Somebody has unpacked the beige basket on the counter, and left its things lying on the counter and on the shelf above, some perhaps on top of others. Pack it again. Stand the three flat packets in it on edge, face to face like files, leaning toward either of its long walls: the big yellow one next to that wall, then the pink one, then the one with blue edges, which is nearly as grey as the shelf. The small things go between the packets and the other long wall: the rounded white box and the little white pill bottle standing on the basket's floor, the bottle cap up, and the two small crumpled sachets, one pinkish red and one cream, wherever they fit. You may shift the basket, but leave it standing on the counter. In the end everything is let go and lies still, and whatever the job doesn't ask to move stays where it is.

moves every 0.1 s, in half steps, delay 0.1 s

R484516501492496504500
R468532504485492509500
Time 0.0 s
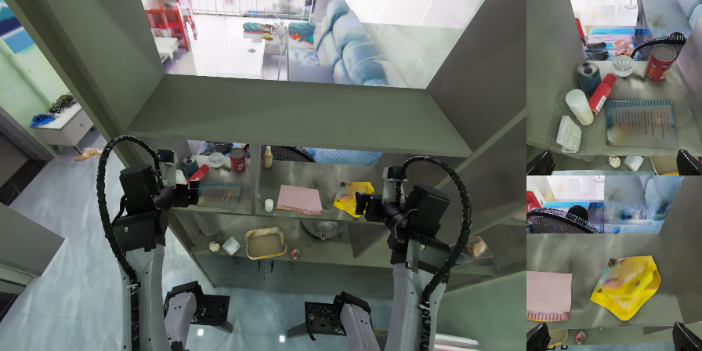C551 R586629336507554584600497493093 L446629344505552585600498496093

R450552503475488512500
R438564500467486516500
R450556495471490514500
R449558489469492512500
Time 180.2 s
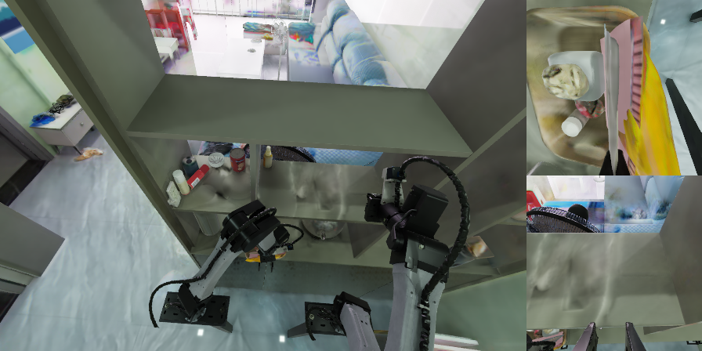C551 R586630336507554584600497493023 L513750336505597524515523404003

L499512510492504500498
L499508508492504500498
L496504502494504500498
hold
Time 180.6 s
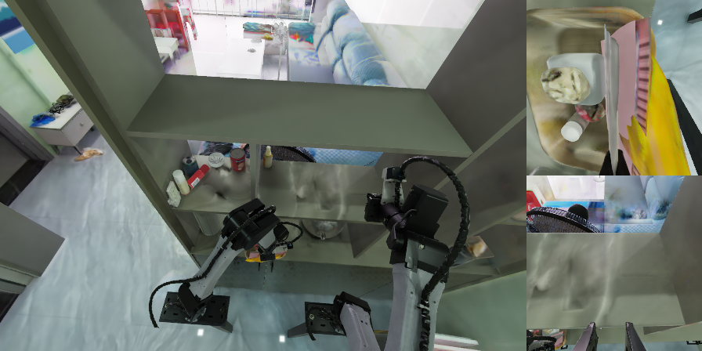C551 R586630336507554584600497493023 L513752337505597522515521403003

hold
hold
hold
hold
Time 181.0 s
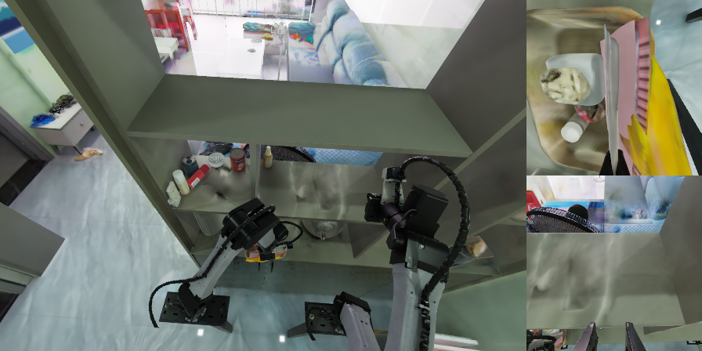C551 R586630336507554584600497493023 L513752337505598521514520403003

hold
hold
hold
L498508498
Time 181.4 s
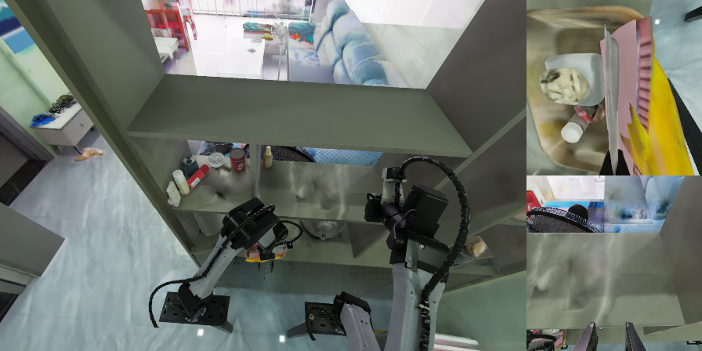C551 R586630336507554584600497493023 L513752337505598520513519403003

L496512498498498500498
L496514496
L496516496
L498518494
L498516494
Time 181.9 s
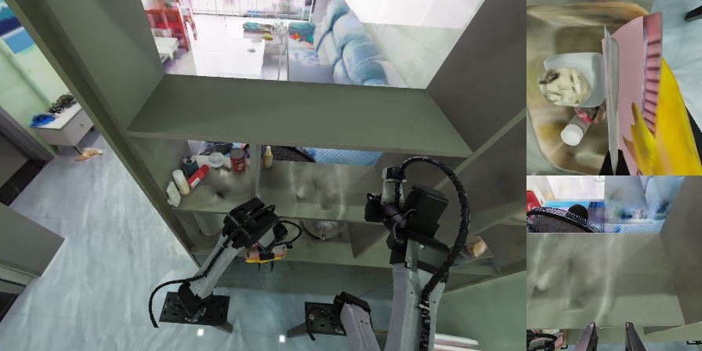C551 R586630336507554584600497493023 L513754338505598520514519403003

L498516496
L500516498500498500498
L500514498
L500514498
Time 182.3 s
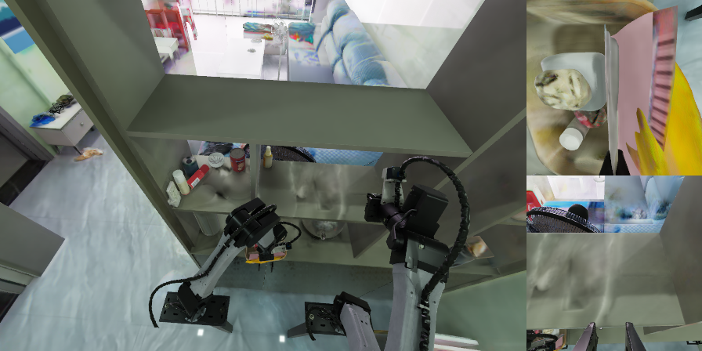C551 R586630336507554584600497493023 L512756338505598520514519403003

L500516498
L500512498
L500508498
hold
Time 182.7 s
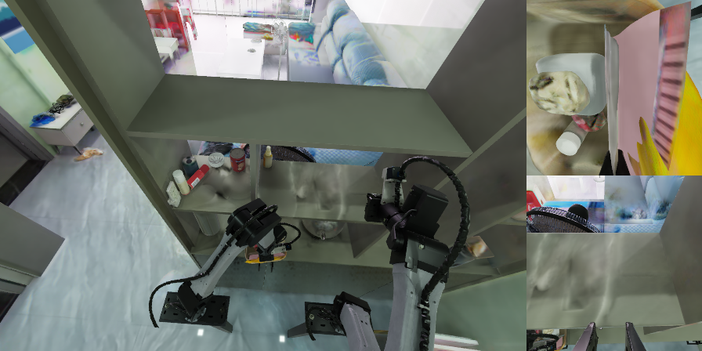C551 R586630336507554584600497493023 L512758338505598520514519403003

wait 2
L500504494504498500498
L501506490510498501498
L499508488512498501498
L497508488512496503498
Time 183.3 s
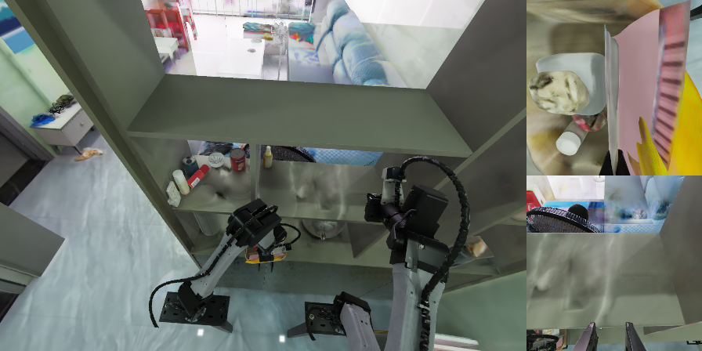C551 R586630336507554584600497493023 L512758337504598521514520403003

L495508490508496501514
L496506492506496502512
L494504494504496500509
hold
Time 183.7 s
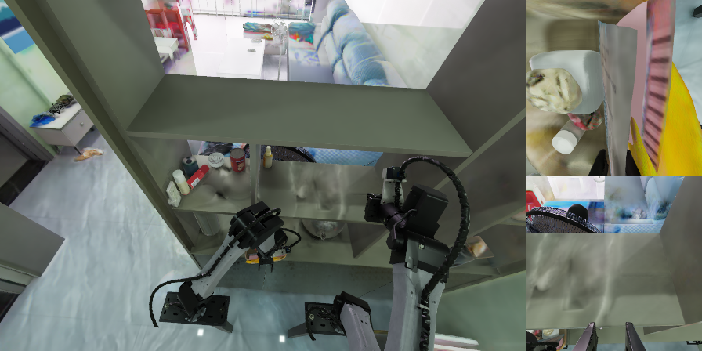C551 R586630336507554584600497493023 L512760336503597523514523404014

L504496504506498498500
L504496504
L517476517508498494500
L528458528511498491500
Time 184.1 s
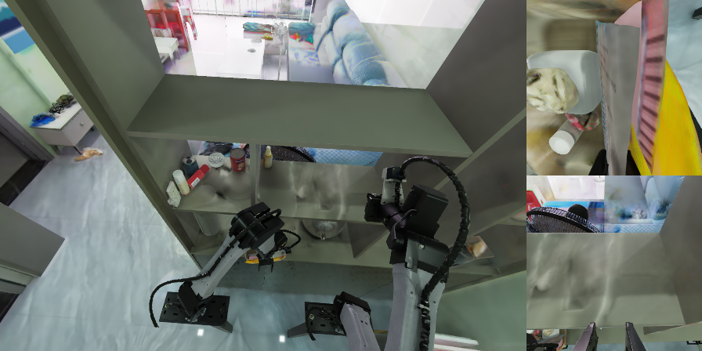C551 R586630336507554584600497493023 L512760335504597524514523404014

L529446520510500493500
L531434514508500496500
L532422498508500500500
L525418484510498503500
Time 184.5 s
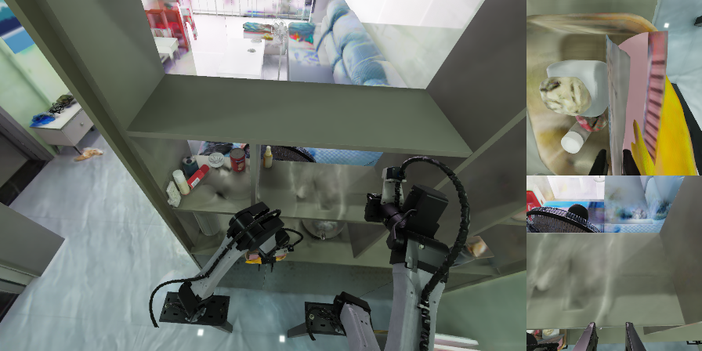C551 R586630336507554584600497493023 L516755336507596527515526405014

L522412473518498507500
L520408469525496508500
L516404467529494508518
L510400467531492508518
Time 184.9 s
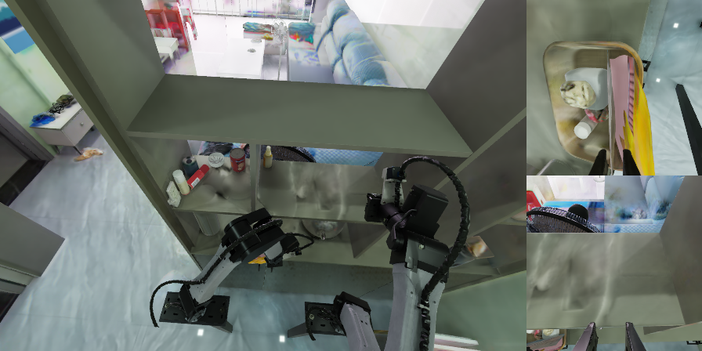C551 R586630336507554584600497493023 L521743330506594534512533407018

L500410474528492506526
L493424480524490506517
L485444489518490507516
L484458495514492507508
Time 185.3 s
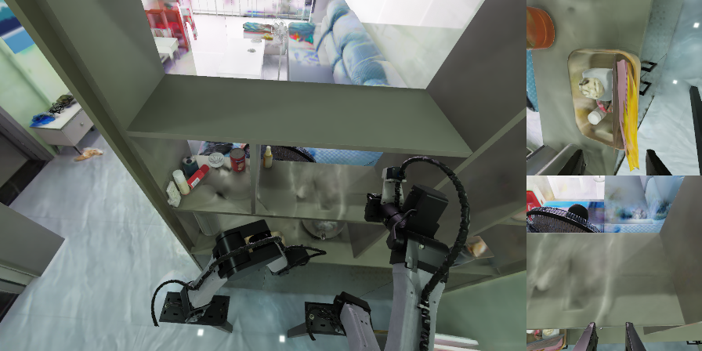C551 R586630336507554584600497493023 L525732324505589545511544411049

L484464499512494505508
L488468501510494503505
L494470502508496501500
L498474506506496500500
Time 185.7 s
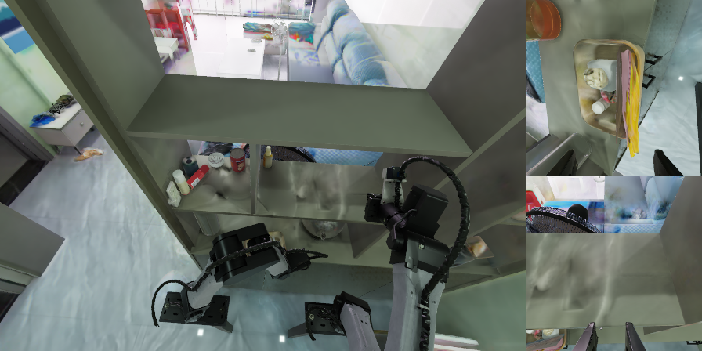C551 R586630336507554584600497493023 L522729322501588548512548413059

L499476508506498500500
L501476510506498500500
L501476510506498500500
L501476510506498500500
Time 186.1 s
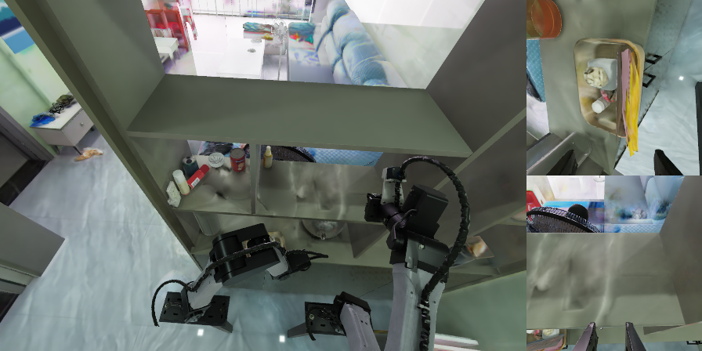C551 R586630336507554584600497493023 L522729322500588548512548413060

L503480510506498498500
L502486508
L502494504
hold
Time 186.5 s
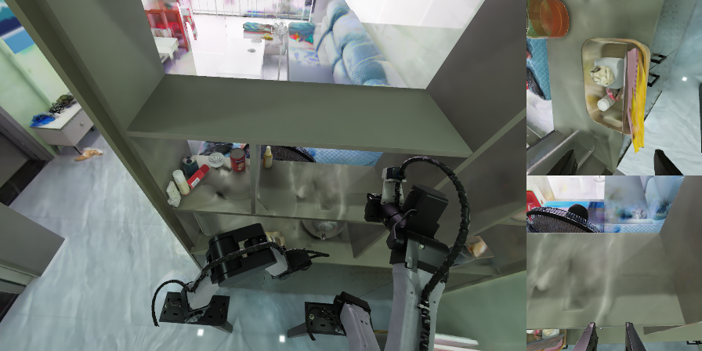C551 R586630336507554584600497493023 L522726323500586550513550414060

hold
hold
hold
hold
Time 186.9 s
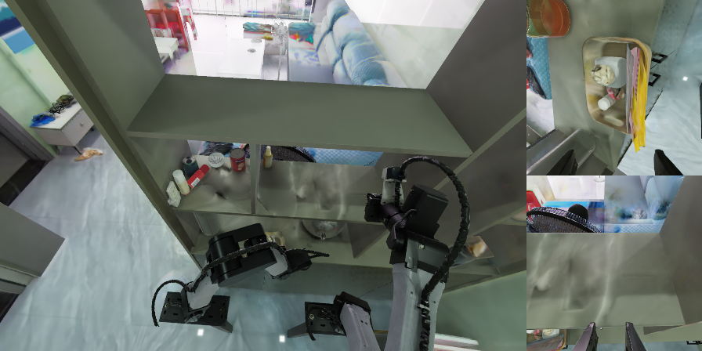C551 R586630336507554584600497493023 L522726323500586551513550415060

hold
hold
hold
hold
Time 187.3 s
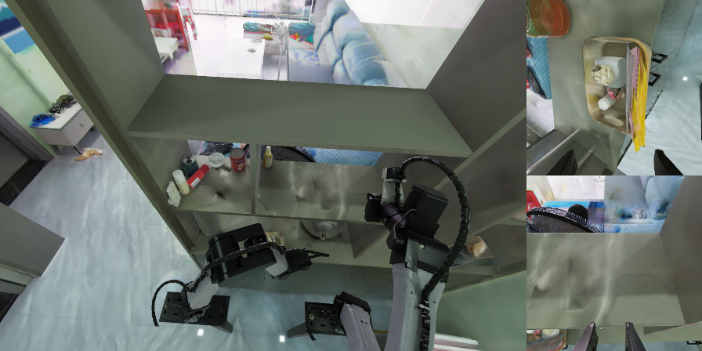C551 R586630336507554584600497493023 L522726323500586551513550415060

hold
hold
hold
hold
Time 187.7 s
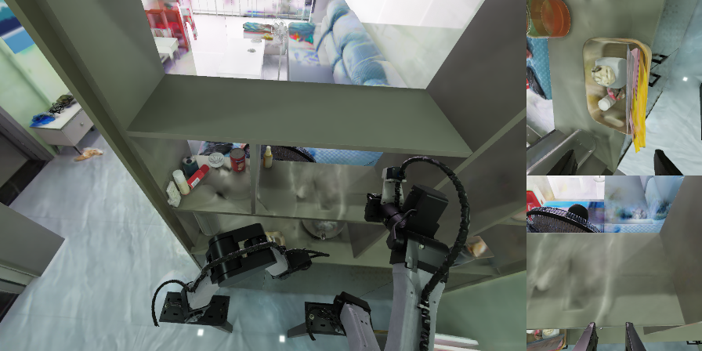C551 R586630336507554584600497493023 L522726323500586551513550415060

done
